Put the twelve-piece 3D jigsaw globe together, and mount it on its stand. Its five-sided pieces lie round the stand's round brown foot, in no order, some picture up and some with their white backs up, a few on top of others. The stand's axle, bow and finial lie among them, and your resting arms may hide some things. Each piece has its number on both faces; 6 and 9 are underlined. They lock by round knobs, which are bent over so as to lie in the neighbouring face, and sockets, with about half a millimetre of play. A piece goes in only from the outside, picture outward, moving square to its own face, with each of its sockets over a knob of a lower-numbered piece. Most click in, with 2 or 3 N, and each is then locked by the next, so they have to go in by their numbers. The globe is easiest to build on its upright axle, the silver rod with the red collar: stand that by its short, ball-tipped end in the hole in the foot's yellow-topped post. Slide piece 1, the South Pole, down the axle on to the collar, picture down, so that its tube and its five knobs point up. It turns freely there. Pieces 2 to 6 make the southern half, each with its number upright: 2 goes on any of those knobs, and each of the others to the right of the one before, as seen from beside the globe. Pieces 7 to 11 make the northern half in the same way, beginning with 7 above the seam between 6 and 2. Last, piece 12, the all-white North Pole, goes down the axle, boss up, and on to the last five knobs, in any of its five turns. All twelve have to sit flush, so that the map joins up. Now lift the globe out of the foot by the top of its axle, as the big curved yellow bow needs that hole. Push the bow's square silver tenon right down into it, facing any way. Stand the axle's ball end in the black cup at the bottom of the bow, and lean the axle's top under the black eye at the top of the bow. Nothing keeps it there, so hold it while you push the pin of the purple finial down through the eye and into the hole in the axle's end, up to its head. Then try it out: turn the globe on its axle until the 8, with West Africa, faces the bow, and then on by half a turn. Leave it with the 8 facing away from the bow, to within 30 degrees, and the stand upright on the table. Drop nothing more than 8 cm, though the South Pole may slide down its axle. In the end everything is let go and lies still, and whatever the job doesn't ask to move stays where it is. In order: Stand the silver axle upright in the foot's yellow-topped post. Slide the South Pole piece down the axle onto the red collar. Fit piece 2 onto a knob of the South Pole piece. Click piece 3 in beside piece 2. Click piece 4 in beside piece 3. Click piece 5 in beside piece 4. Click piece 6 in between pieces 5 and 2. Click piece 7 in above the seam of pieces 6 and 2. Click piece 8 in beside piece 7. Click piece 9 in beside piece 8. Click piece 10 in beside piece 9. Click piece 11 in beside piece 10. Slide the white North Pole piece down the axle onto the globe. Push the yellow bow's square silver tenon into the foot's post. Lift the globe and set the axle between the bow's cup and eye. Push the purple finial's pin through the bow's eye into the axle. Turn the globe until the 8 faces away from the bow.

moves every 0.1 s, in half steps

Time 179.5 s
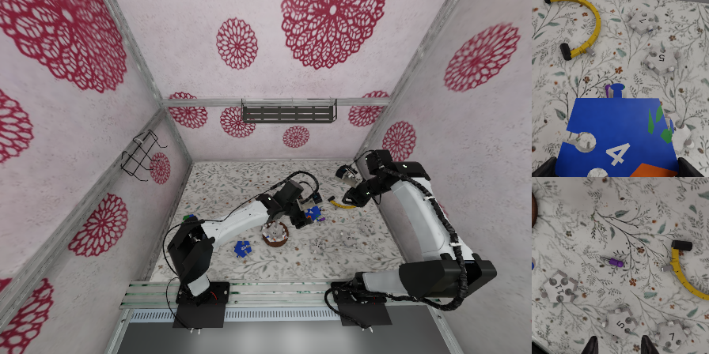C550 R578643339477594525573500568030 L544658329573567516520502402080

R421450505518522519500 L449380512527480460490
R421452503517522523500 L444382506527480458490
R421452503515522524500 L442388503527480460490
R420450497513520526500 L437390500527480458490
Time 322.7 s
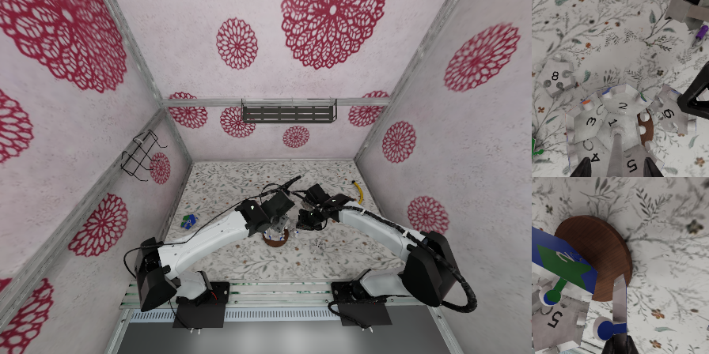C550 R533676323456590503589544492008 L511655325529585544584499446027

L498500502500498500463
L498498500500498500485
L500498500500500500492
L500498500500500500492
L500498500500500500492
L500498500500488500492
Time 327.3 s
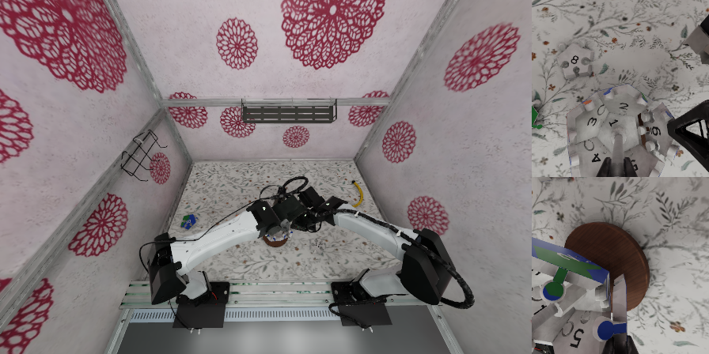C550 R527678324455589507588546490008 L511655326514585550597499474010

L483530485490500514491
L483530485490500514491
L485530485490500514491
L483530485490500514491
R500500500502500500493 L483530487490500514491
L483530487490500514491
L483530485490500514491
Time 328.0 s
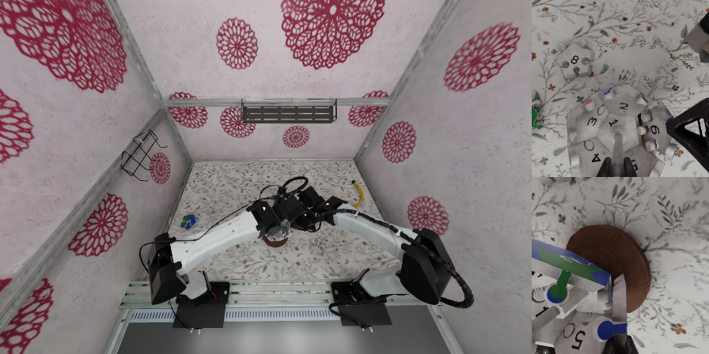C550 R527678324455589508588546490008 L511655326514585550597499474010

R498500498 L485530485490500514491
L483530485490500514491
R498498498 L483530485490500514491
L483530485490500514491
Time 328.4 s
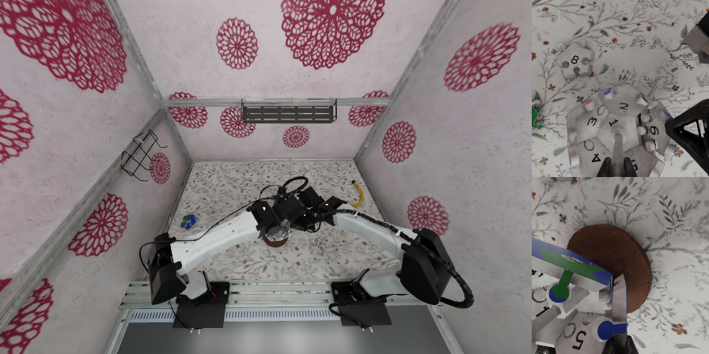C550 R526678324455589508588546490008 L511655326514585550597499474010

R498498500 L483530485490500514491
L483530485490500514491
L483530487490500514491
R496498501 L483530485490500514491
R496496501 L485530485490500514491
R494496501 L483530487490500514491
R496498501 L483530487490500514491
L483530487490500514491
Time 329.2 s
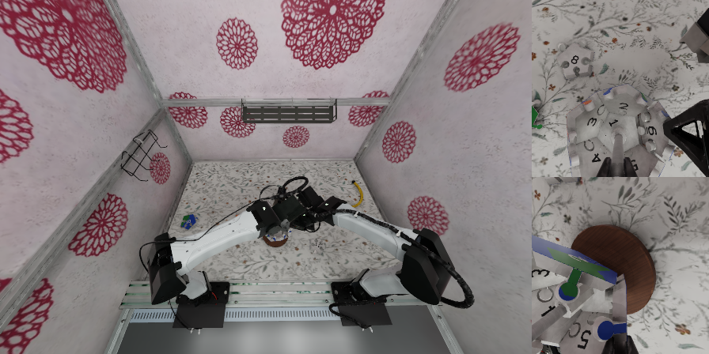C550 R526677324455589509588546491008 L511655326514585550597499474010

L485530485490500514491
L485530485490500514491
L483530485490500514491
L483530487490500514491
L483530485490500514492
L483530487490500514492
L483530485490500514492
R500498502 L483530487490500514492
R499498504498500502493 L483530485490500514492
R491492506501498504493 L483530487490500514492
R485486505501496508493 L483530487490500514492
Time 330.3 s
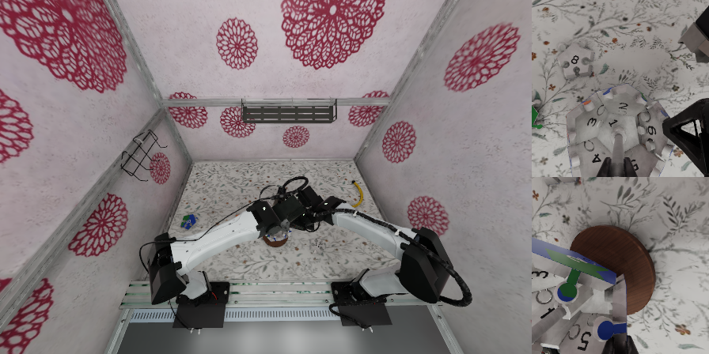C550 R525677325455589508588546490008 L511655326514585551597499474010

R479480506504496509493 L483530485490500514492
R473476507505496513493 L485530485490500514492
R469472510505494515493 L483530485490500514492
R465468511505494517493 L483530487490500514492
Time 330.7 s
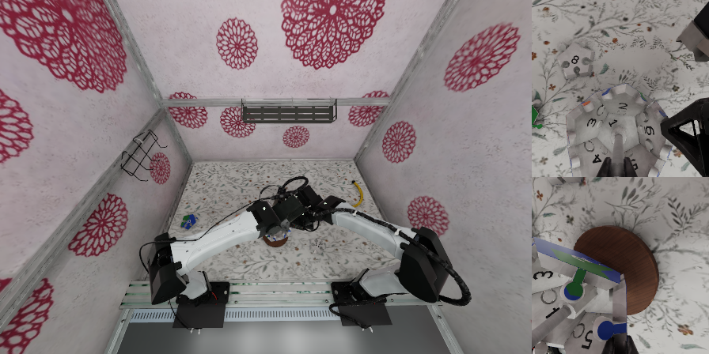C550 R525676325455589508588546491008 L511655326514585551597499475010

R466470513507494517493 L485530485490500514492
R468470512508496519493 L485530485490502514492
R468470512508496519493 L485530485490502514492
R470470514507496517493 L485530485490502514492
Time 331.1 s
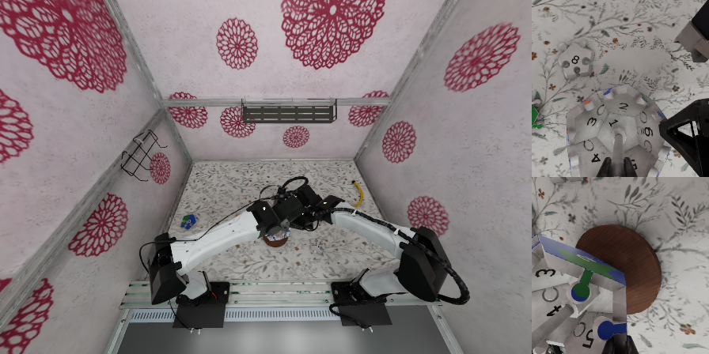C550 R524676325454589507588546491008 L511655326514585551597499475010

R472472513507496517493 L485530485490502514492
R472472513507496517493 L485530485490502514492
R480478512507498513493 L485530485490502514492
R486484511504498511493 L485530485490502514492
R492488510503500507493 L485530485490502514492
R492488510503500507493 L485530485490502514492
R495492507503500506493 L485530485490502514492
R499496504501500504493 L485530485490502514492
R503500504500502502493 L485530485490502514492
R506504501500502500493 L485530485490502514492
R506504501 L485530485490502514492
R506504501 L485530485490502514492
R506504501 L485530485490502514492
R506504501 L485530485490502514492
R506504501 L485530485490502514492
R504504501 L485530485490502514492
R504504499 L485530485490502514492
R504504499 L485530485490502514492
R504504499 L485530485490502514492
R504504499 L485530485490502514492
R504502497 L485530485490502514492
R504502497 L485530485490502514491
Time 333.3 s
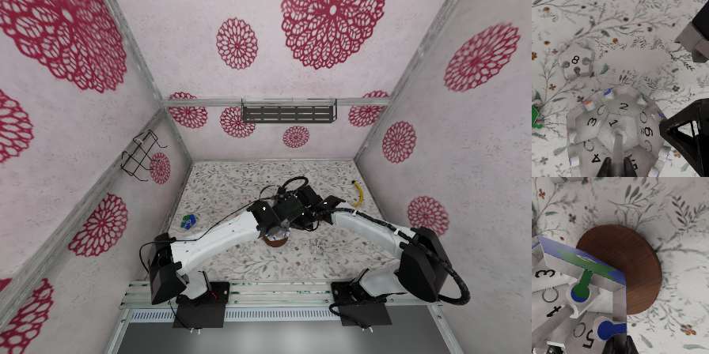C550 R524676325454588507588547491008 L511655326514585551597499475010

L485530485490502514492
L485530485490502514492
L485530485490502514492
L485530485490502514491
L488522490492500512491
L493514493495500507491
L497506496499500504492
L500498500500500502491
R502502500500500498540 L500498500500500502522
R502502500500500498540 L500498500500500502522
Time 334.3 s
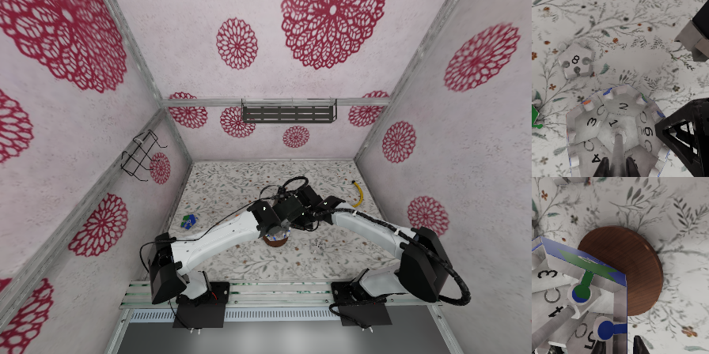C550 R524676325453588509587548491033 L511656326513585550597500475021

R504502497497500496532 L500498500500500502517
R509506492495500495506 L500492500
R509506492495500495500 L500488500
R509506492495500495500 L502488502
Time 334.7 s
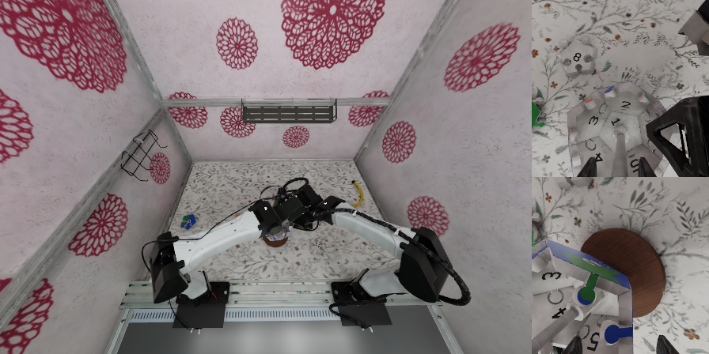C550 R524676325453588509587548492051 L510657326512586550597501475030

R507506493495500495500 L502488502
R505504495 L504488501
R504494497 L501486496
R502486502 L498482490
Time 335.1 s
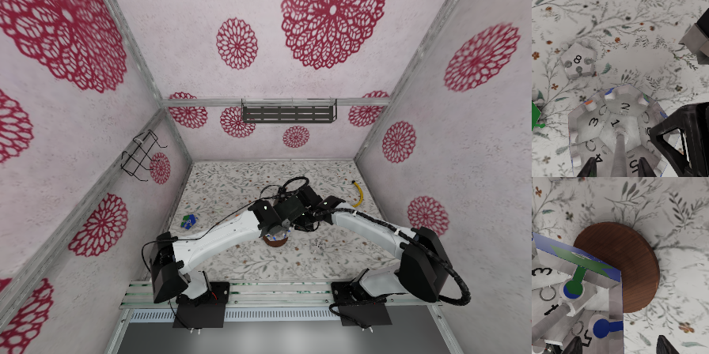C550 R525676324454589507588546490051 L510655326512585551597501475030

R505476503 L497472482
R509468502 L494464477
R516462499 L495468483
R520456500 L492478487
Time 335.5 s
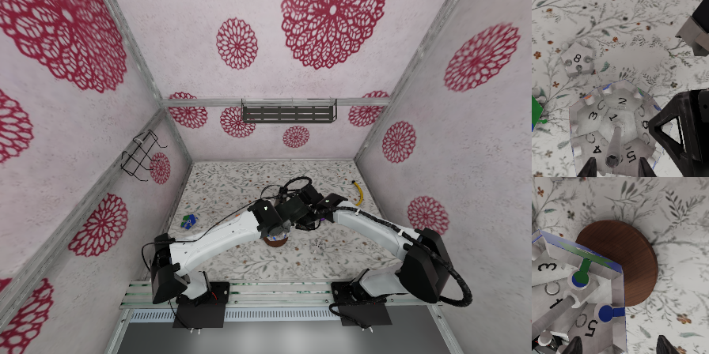C550 R526673324455589506588545489051 L511652324512585550597501474030

R529446501 L489472484
R536442499 L489462476
R547452510503502493500 L492462477
R554464518500506488500 L491472485
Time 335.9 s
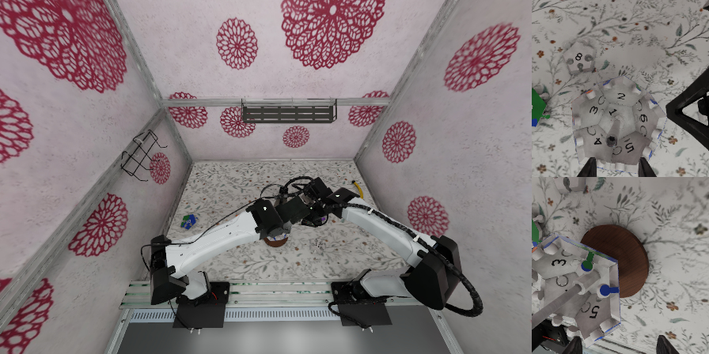C550 R531665326456589509588545487051 L511648321513585551597501474030

R563480533498510480493 L488486492
R575492543497514472493 L491492496
R573504543496514470500 L493492495
R577516542494514467500 L495492497
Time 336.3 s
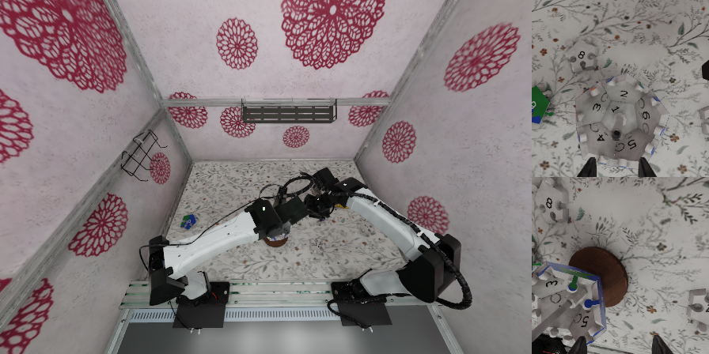C550 R541661333465593512590537479045 L510648321512586550597501475030

R583520539494514467500 L497492496
R581518540494514467500 L498494498
R586524537492514467492
R590528534490514467492
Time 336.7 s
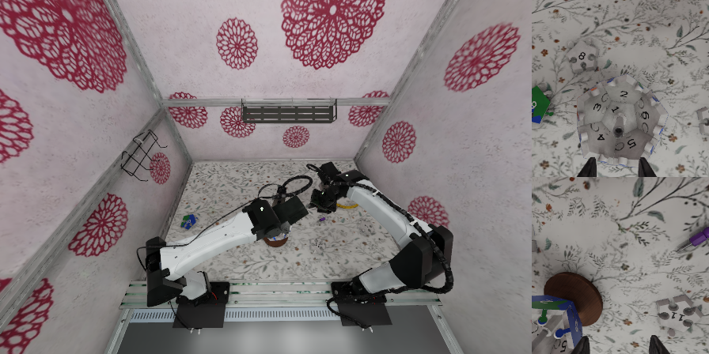C550 R552663339479597512592524469040 L509647321513585551597500475030

R591532530490512467500
R594532525487512466500
R594530523487512466500
R595530521488510468500
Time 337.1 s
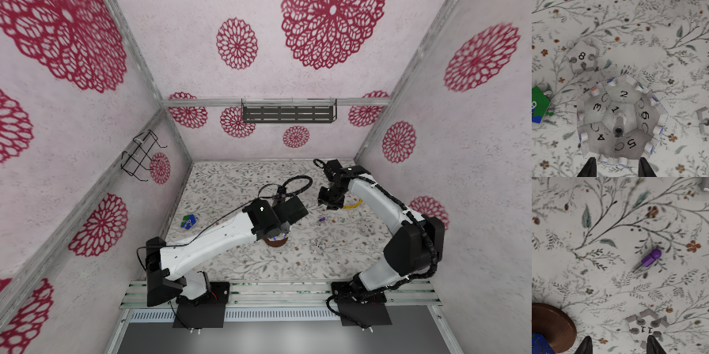C550 R563666344491599509591512461038 L509647321513585551597500475030

R598530514486510468492
R601530509484510466492
R599526508482510467500
R600526504480510467500
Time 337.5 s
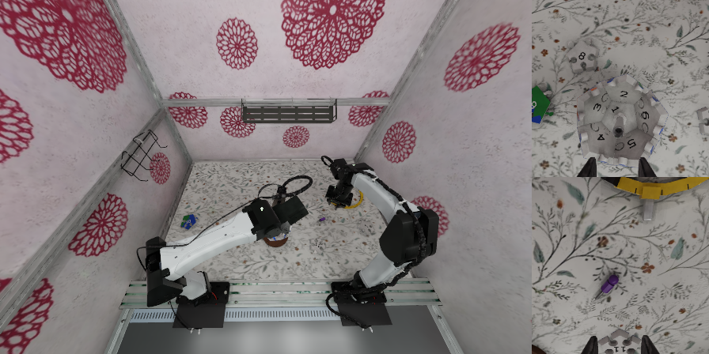C550 R579670347505600503588497452030 L509647321513585551597500475030

R603524497478508468500
R602524491478508470500
R603522487476508470500
R605520482474508470500
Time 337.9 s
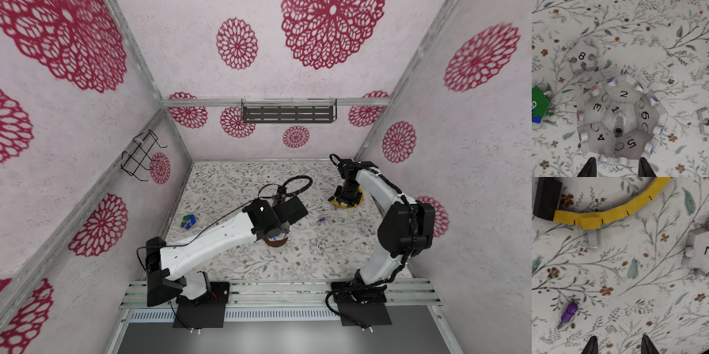C550 R593673348517598495583483446030 L509647321513585551597500475030

R602518481472506471500
R593520476472504473500
R581522475473502477500
R566520473476500480500
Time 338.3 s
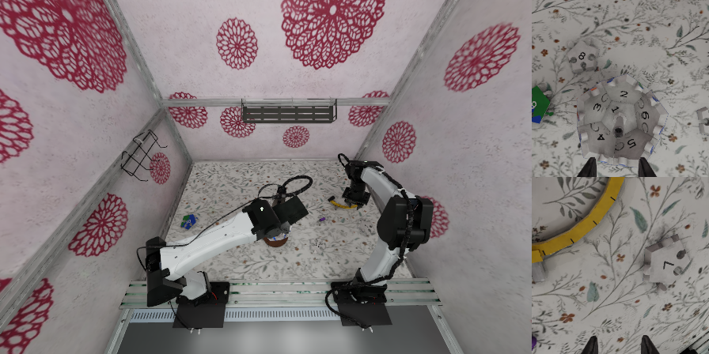C550 R605676347526596485577471444030 L509647321513585551597500475030

R550524476481498485500
R538526477484498489500
R528530478486496490500
R524534477486496492500
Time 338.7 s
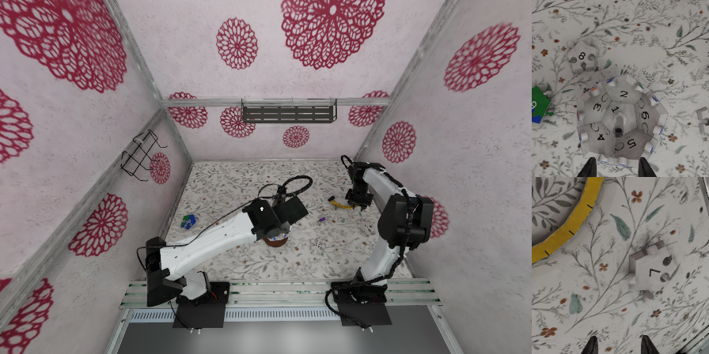C550 R609678346528594483576467444030 L509647321513585551597500475030

R523534479486496492500
R523532481488498492500
R523530483488498492500
R523532481489498494500
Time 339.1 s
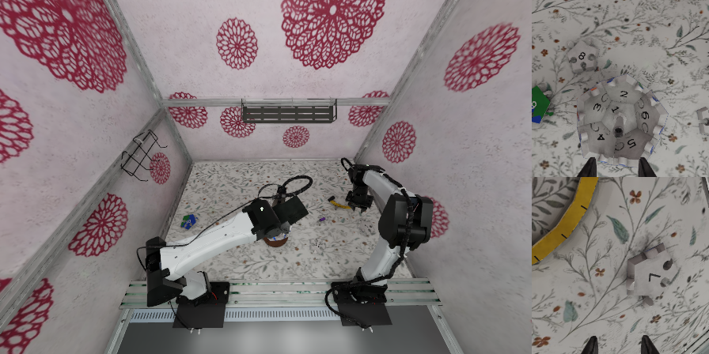C550 R611681345529594482576466445030 L509647321513585551597500475030

R519528482489498494500
R517524483489498494500
R513518483489496494500
R513516483489496494500
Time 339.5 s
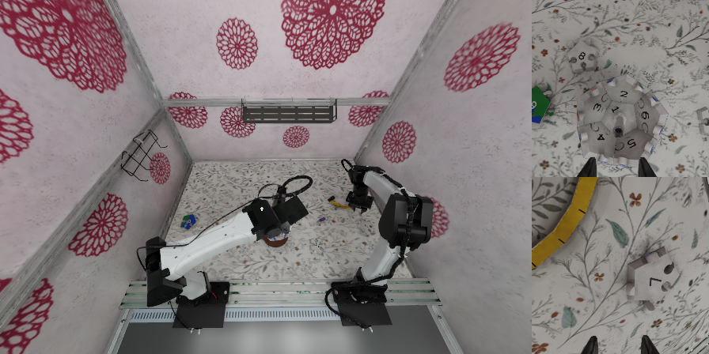C550 R611682345529594483576467444030 L509647321513585551597500475030

R513516481487496494500
R513514481487498494500
R511512484489498494500
R508510486491500496500
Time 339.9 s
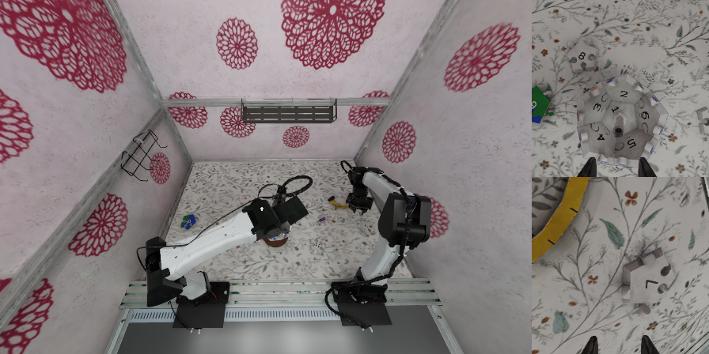C550 R613684344531593480576463446030 L509647321513585551597500475030

R504504489494500499500
R501500496
R499498496
hold
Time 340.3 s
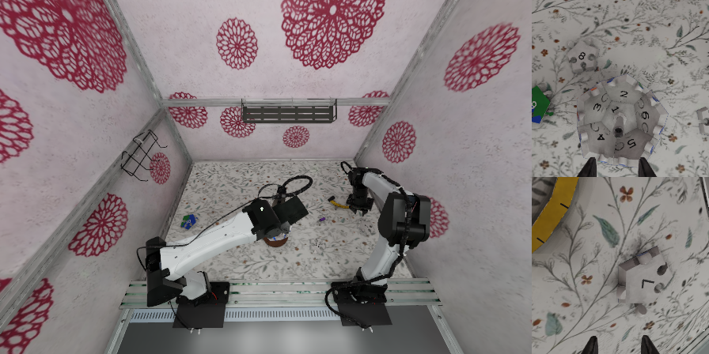C550 R613684343531592478576462447030 L509647321513585551597500475030

hold
hold
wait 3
R504516501501500496500
R510530498499500492500
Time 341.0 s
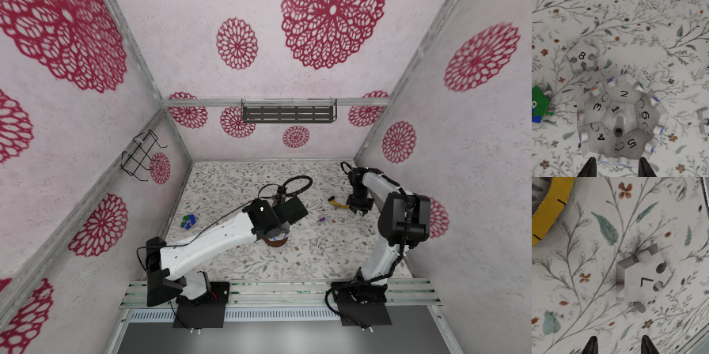C550 R613684342531592477576461447030 L509647321513585551597500475030

R513538495498500490500
R513542495498500490500
R512534498502500489500
R513526502504500491500
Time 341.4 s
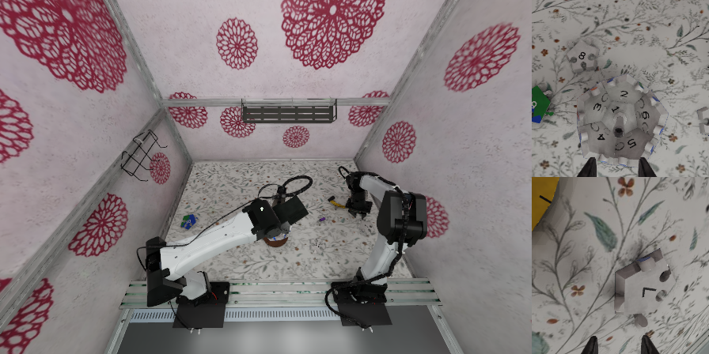C550 R615689341534590475575457449030 L509647321513585551597500475030

R513522502505500493500
R511522502505500495500
R512524500
R512524498
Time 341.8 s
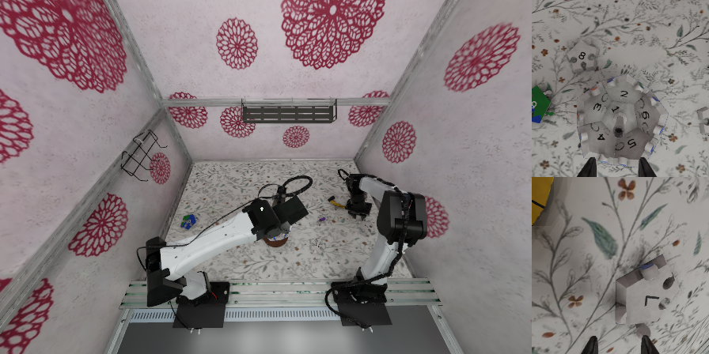C550 R616692340536590476574456449030 L509647321513585551597500475030

R510518500
R508514500
R506510501
R504508499
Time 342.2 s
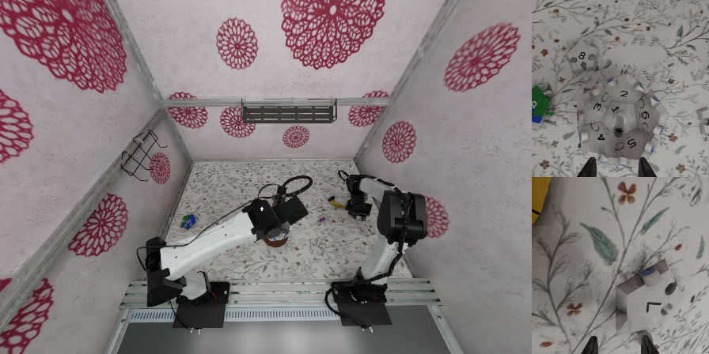C550 R616693341536590476574457448030 L509647321513585551597500475030

R504508499
R504508499
R504506499
R504504499
